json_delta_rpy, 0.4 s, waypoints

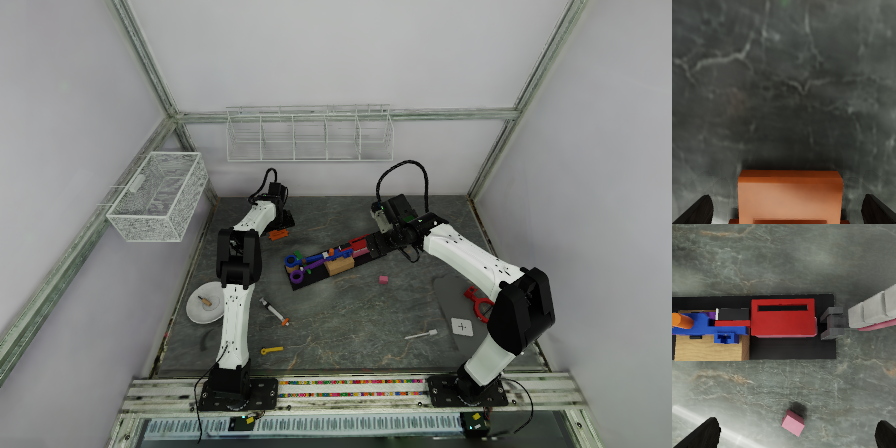R 384 -103 177, 48 19 -86, 39 -92 1, 92. L 563 277 28, 36 17 -92, 40 -92 -1, 89. Camera -114 58 871, 64 -2 -77, -2 -100 1

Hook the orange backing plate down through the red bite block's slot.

{"right": {"position": {"x": 0.0, "y": 0.0, "z": 0.1}, "grip": 1.00}, "left": {"position": {"x": 5.8, "y": 0.8, "z": -12.4}, "rotation": {"roll": -0.6, "pitch": 0.0, "yaw": -0.9}, "grip": 0.97}}
